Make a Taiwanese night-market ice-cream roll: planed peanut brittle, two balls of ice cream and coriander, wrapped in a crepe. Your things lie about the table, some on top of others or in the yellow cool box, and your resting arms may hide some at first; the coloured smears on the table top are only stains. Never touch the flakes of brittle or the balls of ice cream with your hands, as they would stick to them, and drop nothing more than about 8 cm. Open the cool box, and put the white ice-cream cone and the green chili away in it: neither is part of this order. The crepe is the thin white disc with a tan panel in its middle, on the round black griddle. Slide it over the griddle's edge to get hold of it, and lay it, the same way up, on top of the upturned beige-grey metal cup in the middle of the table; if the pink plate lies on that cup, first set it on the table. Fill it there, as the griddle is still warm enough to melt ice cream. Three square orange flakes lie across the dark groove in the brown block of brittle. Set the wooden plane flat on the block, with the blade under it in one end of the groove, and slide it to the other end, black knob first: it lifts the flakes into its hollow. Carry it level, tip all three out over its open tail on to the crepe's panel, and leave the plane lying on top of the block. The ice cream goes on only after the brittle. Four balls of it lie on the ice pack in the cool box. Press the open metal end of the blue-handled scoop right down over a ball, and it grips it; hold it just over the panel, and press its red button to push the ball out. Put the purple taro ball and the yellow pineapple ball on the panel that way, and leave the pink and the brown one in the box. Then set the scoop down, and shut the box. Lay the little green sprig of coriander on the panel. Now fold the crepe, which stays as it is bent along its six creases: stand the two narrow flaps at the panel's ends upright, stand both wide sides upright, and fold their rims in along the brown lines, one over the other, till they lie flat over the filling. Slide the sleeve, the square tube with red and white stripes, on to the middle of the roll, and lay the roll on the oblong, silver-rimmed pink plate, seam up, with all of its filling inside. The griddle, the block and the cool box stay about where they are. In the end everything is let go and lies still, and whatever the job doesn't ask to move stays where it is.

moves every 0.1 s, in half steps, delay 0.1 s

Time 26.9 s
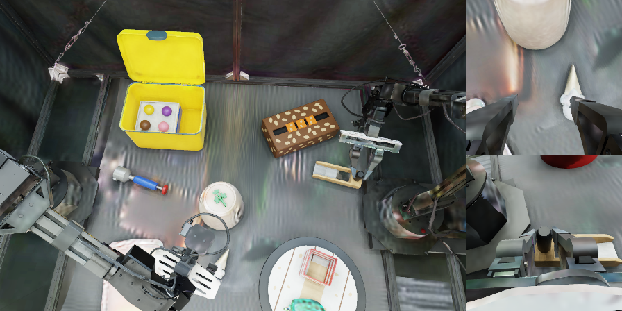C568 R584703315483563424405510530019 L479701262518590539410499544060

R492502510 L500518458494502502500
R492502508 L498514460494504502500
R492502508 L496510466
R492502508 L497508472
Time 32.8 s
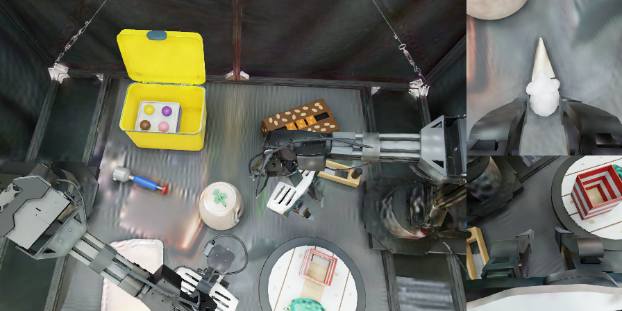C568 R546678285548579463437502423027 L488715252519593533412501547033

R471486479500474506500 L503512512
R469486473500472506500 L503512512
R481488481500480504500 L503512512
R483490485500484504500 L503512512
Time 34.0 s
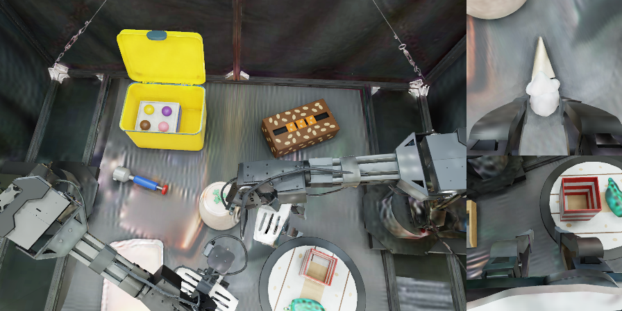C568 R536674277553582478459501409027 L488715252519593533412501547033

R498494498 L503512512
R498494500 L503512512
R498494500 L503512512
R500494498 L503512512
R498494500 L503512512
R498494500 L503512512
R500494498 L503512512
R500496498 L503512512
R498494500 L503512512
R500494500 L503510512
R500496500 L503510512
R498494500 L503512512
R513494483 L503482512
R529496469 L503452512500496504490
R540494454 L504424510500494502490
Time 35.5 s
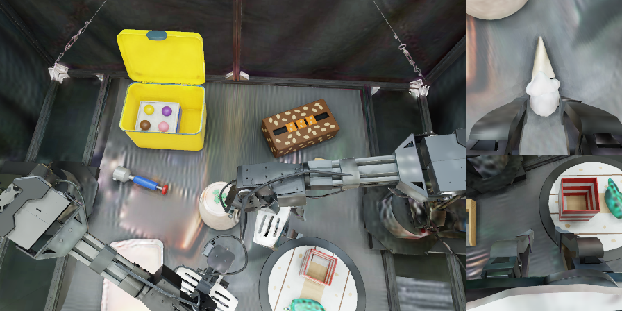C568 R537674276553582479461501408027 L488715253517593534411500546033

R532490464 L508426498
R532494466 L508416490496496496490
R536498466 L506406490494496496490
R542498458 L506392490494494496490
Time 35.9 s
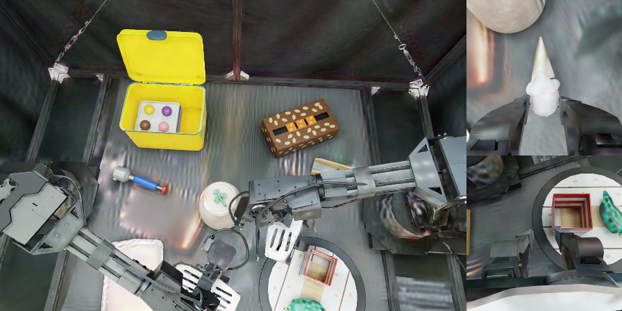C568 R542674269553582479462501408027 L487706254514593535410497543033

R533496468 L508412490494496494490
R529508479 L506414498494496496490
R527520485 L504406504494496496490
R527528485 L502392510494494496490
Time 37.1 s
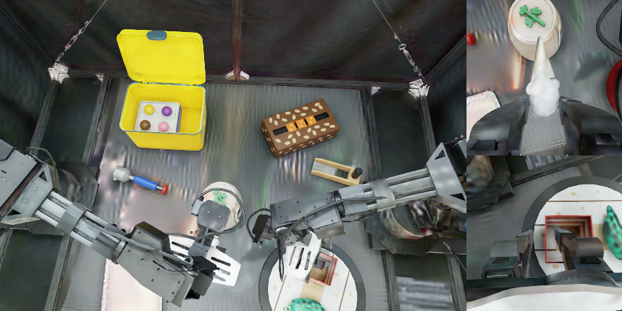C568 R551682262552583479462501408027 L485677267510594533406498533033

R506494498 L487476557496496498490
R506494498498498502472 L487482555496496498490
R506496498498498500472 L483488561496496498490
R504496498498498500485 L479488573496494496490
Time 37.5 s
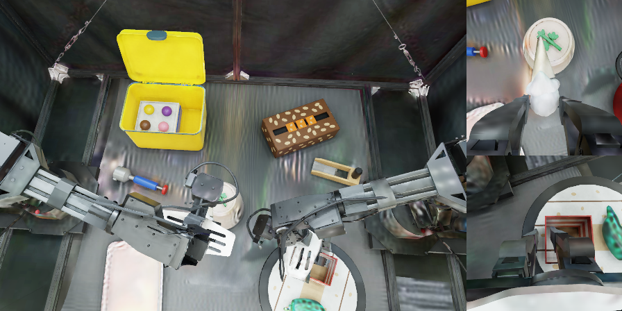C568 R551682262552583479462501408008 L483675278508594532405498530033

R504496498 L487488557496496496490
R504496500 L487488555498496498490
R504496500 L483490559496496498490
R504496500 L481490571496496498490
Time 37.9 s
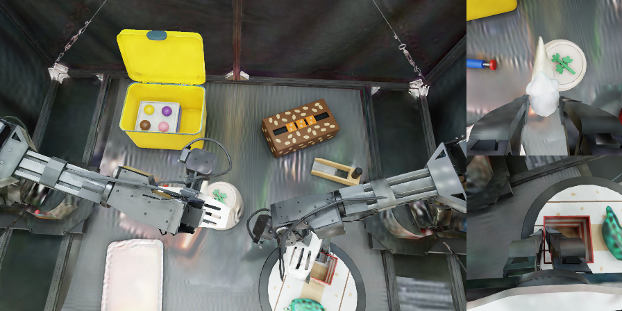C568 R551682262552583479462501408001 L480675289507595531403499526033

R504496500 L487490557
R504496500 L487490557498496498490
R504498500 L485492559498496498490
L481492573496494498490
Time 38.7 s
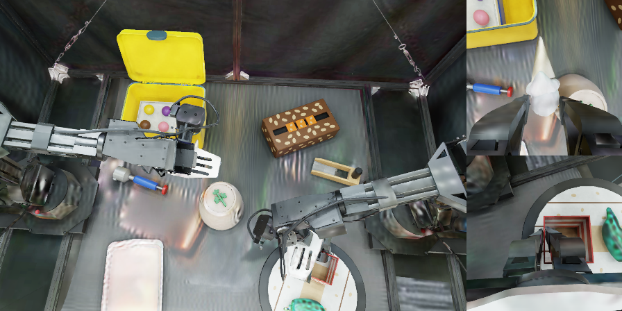C568 R552682262552583479462500407001 L475675312505595529402499520033

L487492555498494498490
L487494555498496498490
L487494561496498498490
L484494575496494498490
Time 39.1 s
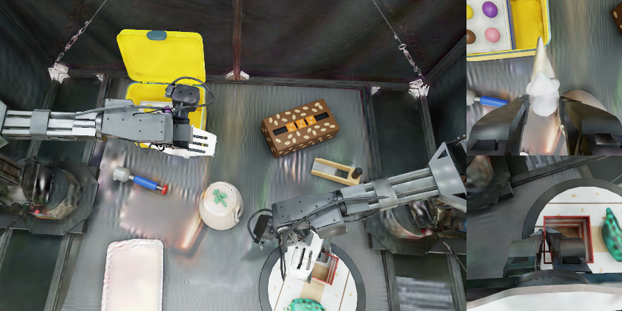C568 R552682262552583479462500407001 L472675323504596529401499516033

L487494557498494498490
L489494555498496496490
L489494557498498498490
L486494575498494498490
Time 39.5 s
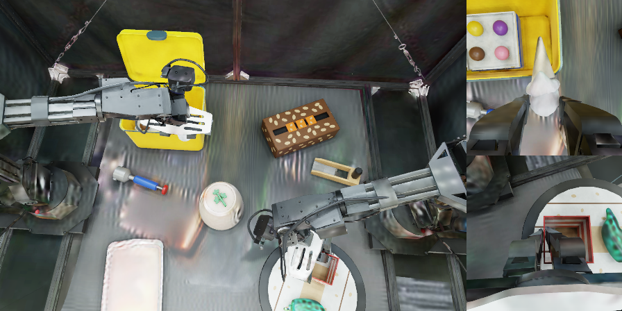C568 R552682262552583479462500407001 L469675335502596527401499512033

L489494559498494498490
L493502556498496496490
L497508560498498496490
L494514574498496498490
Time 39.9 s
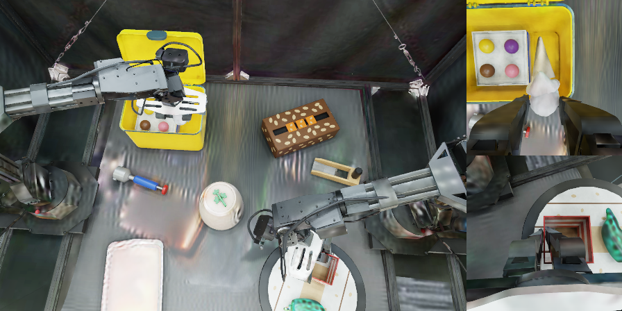C568 R552682262552583479462500407001 L466675346502596526400499509033

L497510554
L503530528
L512552505
L510572500
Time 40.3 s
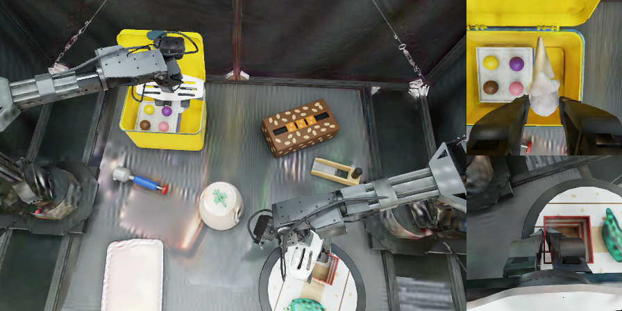C568 R552682262552583479462500407001 L464679355501597526400500506033

L506576498
L504572496
L506562496
L506552496
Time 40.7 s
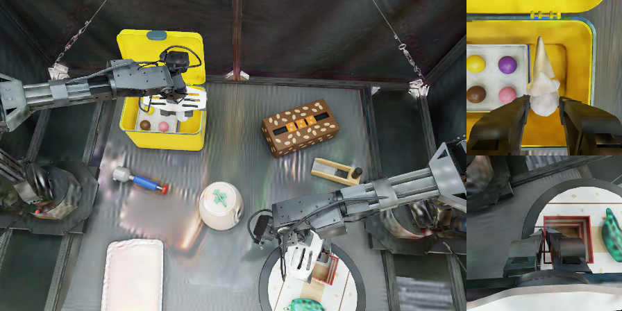C568 R552682262552583479462500407001 L464691355502597526400500506033

L504534496
L504528498
L504526498
L504528496
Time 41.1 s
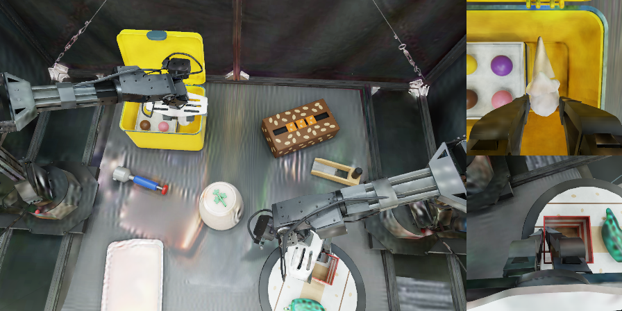C568 R552682262552583479462500407001 L464696355502597526400500507033

L504524496
L504522496
L504522496
L504522496
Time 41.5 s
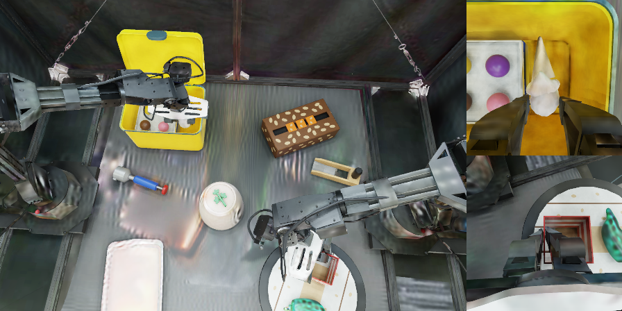C568 R552682262552583479462500407001 L464700355502597526400500506033

L504518496
L504512496
L502508496
L504506496
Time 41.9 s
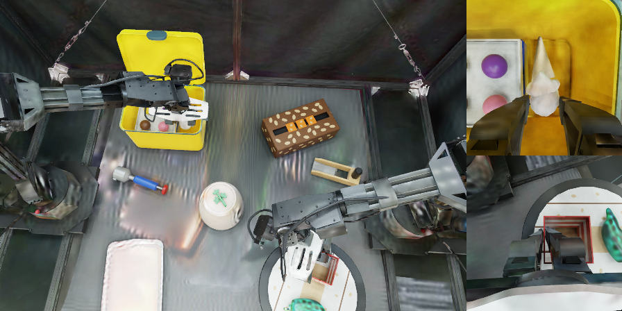C568 R552682262552583479462500407001 L465702355502597526400500506033

L504506496
L504504496
L504504496
L504504496
L504504496
L504504496
L504504498
L504502498
L504500498
hold
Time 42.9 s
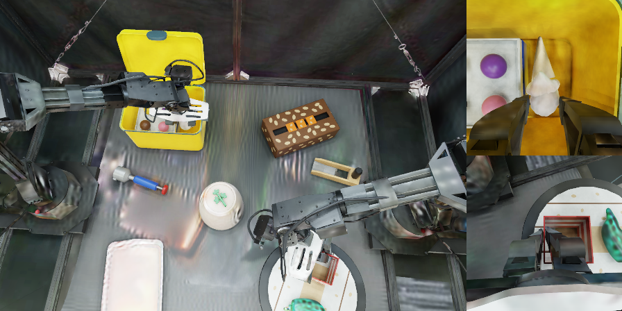C568 R552682262552583479462500407001 L465702355501597526400500507033

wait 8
R500468500502496506499 L502498500500500498514
R500440500504490510499 L502498500500500498509
R498436498504488510499 L500500500500500498506
R498436498505480516499 L500460500
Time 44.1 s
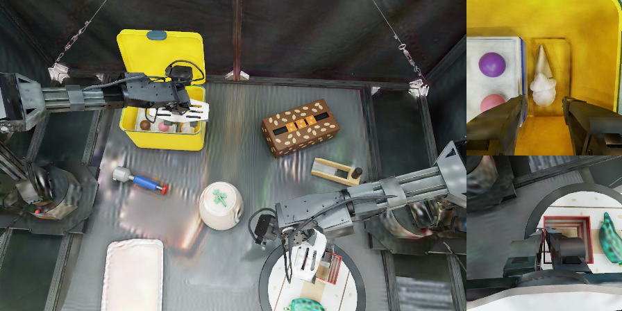C568 R552676263551584481466500406001 L465703354502597526400500507042

R496436500507472522499 L498422500
R496428500505466528499 L502386502
R496426498505464530499 L504374504
R494432504503466528499 L511404475506510496500
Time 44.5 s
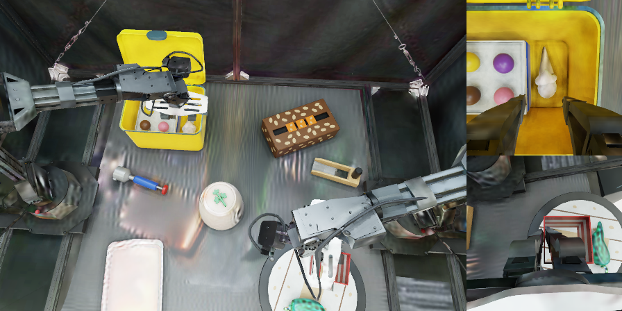C568 R552665263542590492482500402001 L464692354501597525400499506042

R494438506503470526499 L515434447508518496500
R496450508503476522499 L521458437508522498500
R497458516501478520499 L519472429508524498500
R497464522499478520499 L515484429508526498500
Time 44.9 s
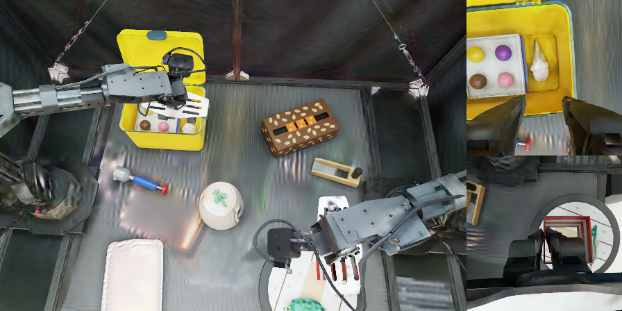C568 R552656264530595500499500400001 L467682346504596528401499516042

R497466528499478520499 L516490423508526496500
R497476520501486514499 L511494445506520496500
R495482526499486514499 L511494445506520496500
R496486534499482516499 L511494439508522496500
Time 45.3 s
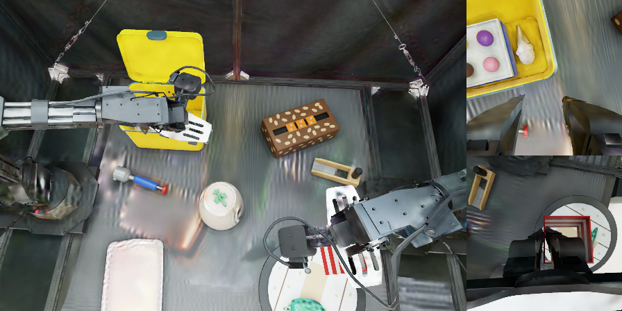C568 R553651268521598502513499401001 L471681333509595530405500530042

R496488544497480520499 L516494425510526496500
R496494534499488514499 L511494441506520498500
R498500534499488512499 L511494443506520496505
R498504538499484512499 L511494441508520496505
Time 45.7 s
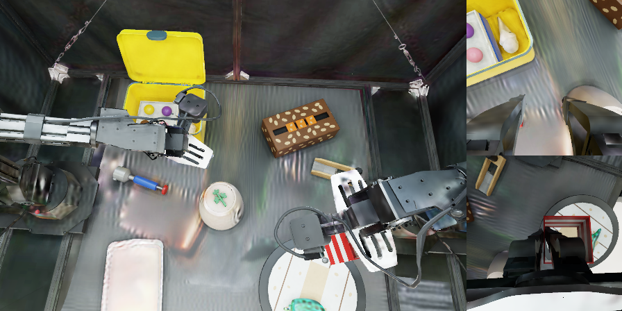C568 R554648273511599502524499403001 L473680322515594532410500543043

R498502546497482516499 L517494427508526496500
R496502534499490512499 L513496441506520496500
R498506534497490512499 L513496445506520496500
R498512536495484512499 L517498443506522496500
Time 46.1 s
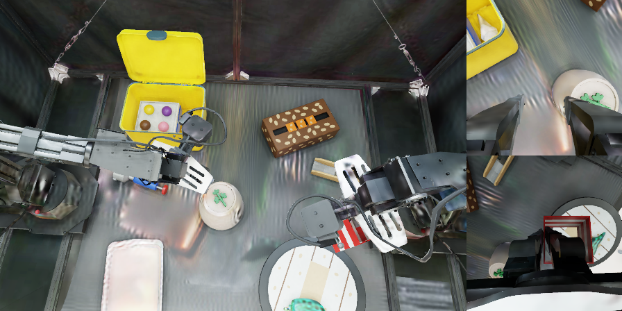C568 R554647280502600501535500406001 L476680311521592533416500554046

R498514544493482514499 L522498427508526494500
R496512532496488510499 L517500443506520496500
R495518528494488510499 L523498445504520496500
R497524528492484510499 L533496442506522494500
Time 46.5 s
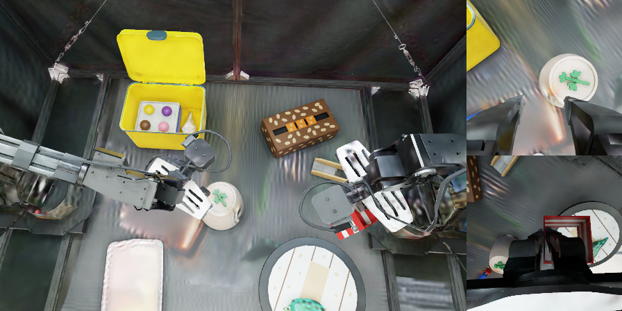C568 R555649286494600497545500411001 L478680300527591532424500565046

R496528536491482512499 L539496432506526494500
R495522528494490508499 L529498445504522496500
R495528522492490508499 L536496448504522494506
R495536518490484510499 L543496444506524494505
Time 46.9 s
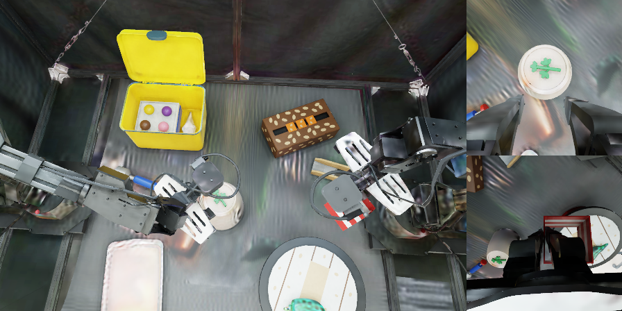C568 R556651290488599493554501416001 L483680290533589530432500573046

R493542522489482513499 L551496433506528492500
R495532518490490508499 L538496448506522494500
R495536512490488506499 L542496452504520494500
R494542508488484509499 L550494450504522494500
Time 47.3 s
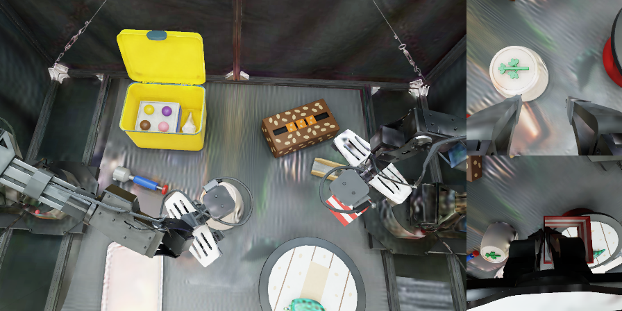C568 R556657294481597486564501423001 L490680280540587527443500582051

R494548510486482511499 L559492439504528492500
R494536510488490507499 L544492454504522492500
R494538506488490505499 L546492454504520492500
R494542502486486507499 L554490449504524492500
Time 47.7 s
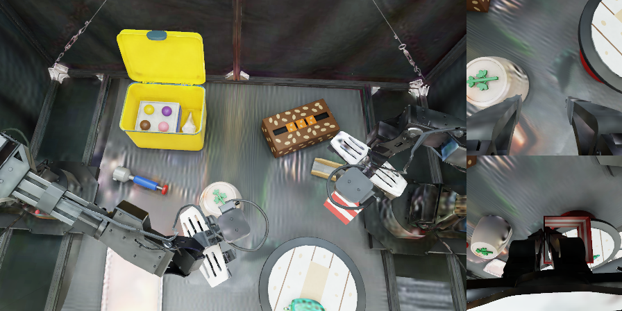C568 R556663295477595478572502431001 L497680271546586523455500589051

R494550502484482509499 L563492441504528490500
R494538504486490505499 L546492456502520492500
R494540502484490503499 L548490454502520492500
R494544500484486505499 L554488447502524492500
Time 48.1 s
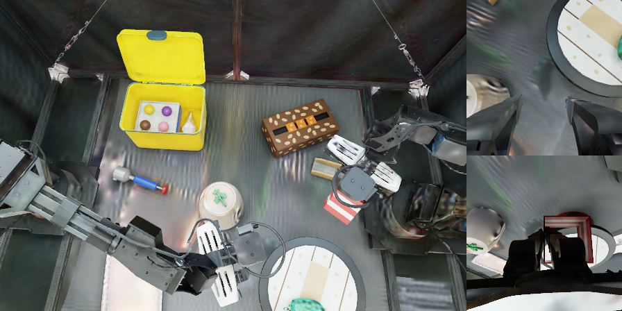C568 R556669295474592470580502440001 L506680262552584518467499594051

R494550500482482505499 L563490439502528490500
R494538500484488503499 L546490452500520492500
R496540500484490503499 L546488452498520490500
R496542500482486505499 L554486449500522490500
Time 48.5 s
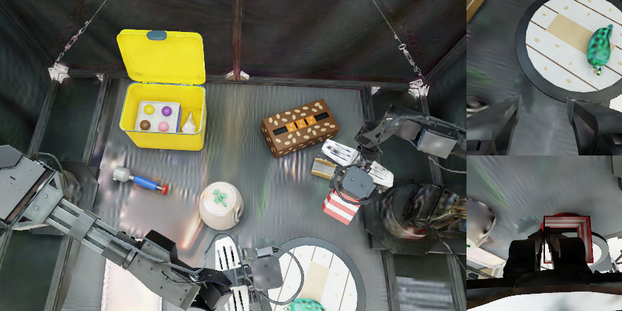C568 R556675295474588461586502450001 L514681254556582512480499598051

R496550500480484503499 L563486439499526488500
R498538500484490501499 L546486454498520490500
R498538500484488501499 L548488454498520490500
R498542498480484503499 L556492451498522490500
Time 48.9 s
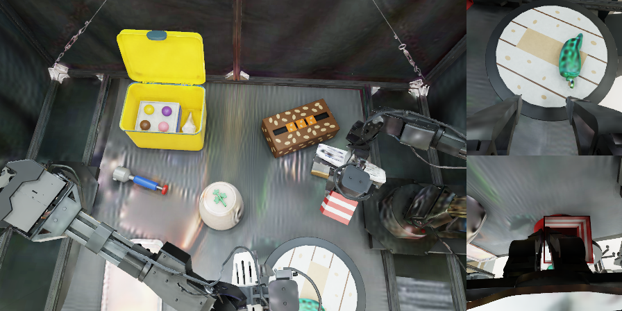C568 R555681295476584451591502459001 L522681245560580505493499600051

R500552498478482501499 L565496445498524490500
R500538500482490499499 L548492460498516492500
R500546498480486501499 L527484483498508494500
R500558498474478503499 L512478495498502494500
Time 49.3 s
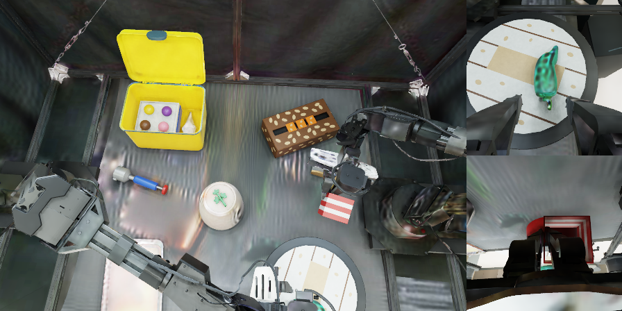C568 R555688295480579442596502470001 L531684237562578497505499600051

R502572498468472502499 L508478500
R504574498468470500499 L508480502
R500546500478482497499 L508478500
R500540500480484497499 L506478502
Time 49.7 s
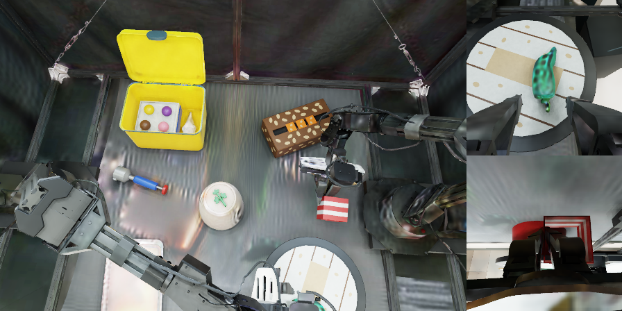C568 R556699295490569428599502488001 L531684237562578497505499600051

R500540500480482497499 L506476502
R502538500482484497499 L506478502
R502532500484486497499 L506478502
R502528500486488497499 L506478502
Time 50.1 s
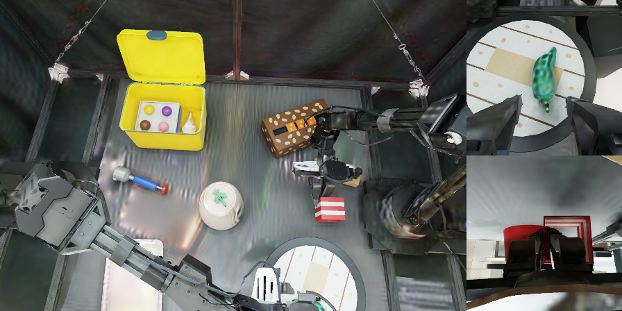C568 R556705295498561421600501499001 L531684237562578497505499600051

R502526498488488497499 L506478502
R502518498492492496499 L506478502
R502514498494496498499 L506478502
R502516496 L506480502
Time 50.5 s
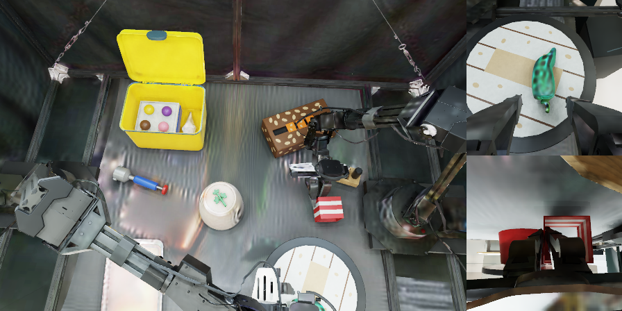C568 R555709295503558418600501504001 L531684237563578497506500600051

R502518496 L504482502
R500520498 L502486502
R500516496 L500488502
R500512496 L500486502
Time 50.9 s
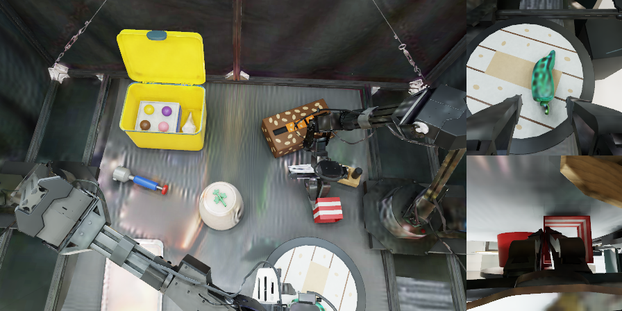C568 R556711295504557418600501505001 L532683237564577497506500600051

R502506496 L500488502
R502504496 L500488502
R502502496 L500488502
R502502496 L500488502
R502502496 L500488502
R502502496 L500488502
R502502496 L500490502
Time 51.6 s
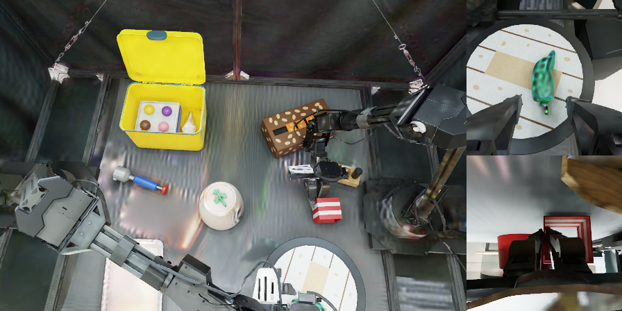C568 R556712295503557418600501505001 L532683237564577496506500600051

R502502496 L500492502
L500496502
hold
hold
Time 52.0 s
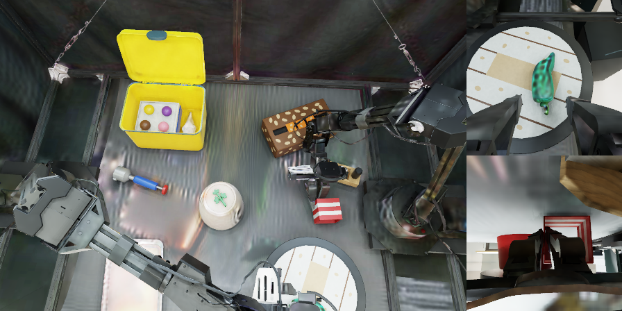C568 R556713295504556417600500505001 L532681237564577496506500600051

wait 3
R500500500500500500516 L512518499
R500500500500500500516 L526532499500498500500
R499490514500500500512 L534542498
R499484524 L534556500
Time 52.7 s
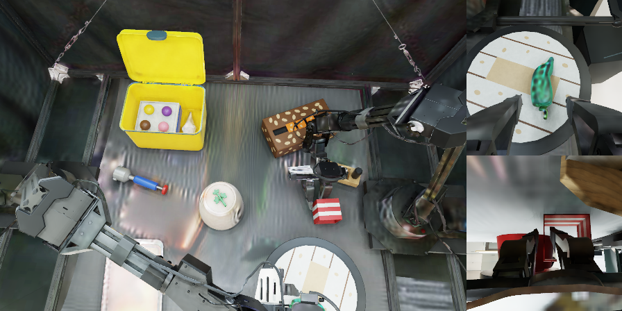C568 R556712295504556417600500505014 L534681236565576496505501600051

R499480530 L528552503502496504500
R499486526 L518540501
R497486526 L510534502
R497486524 L508532502
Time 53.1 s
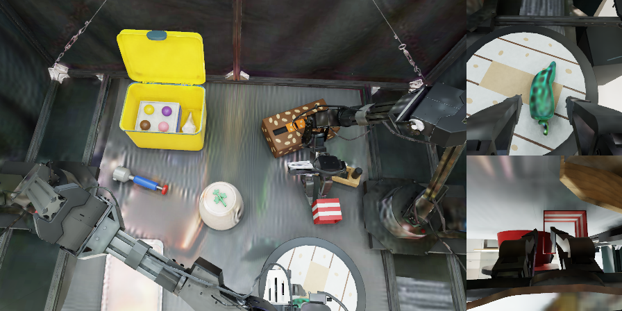C568 R556710298505555417600500506015 L538685236565576497504501600051

R499486526 L508534504
R499486526 L508534504
R499486524 L510534504
R499486524 L508532504
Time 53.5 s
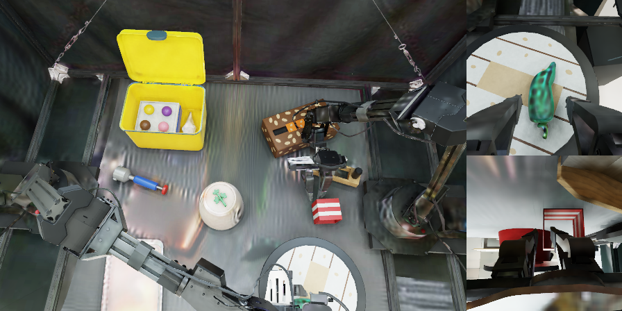C568 R556708300505555417600500506015 L539686236565576497504501600051

R497488522 L508532504
R499492516 L504530504
R499494512 L504528504
R498496510 L502526502502500504466
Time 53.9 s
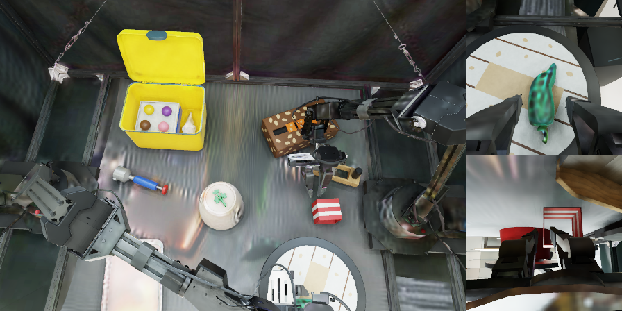C568 R555707302505555417600500506015 L539687236565576497503501600051

R498496510 L502526502502500504466
R498496510 L502526502502500504478
R500496510 L502528502502500504490
R500496510 L502528502502502504491
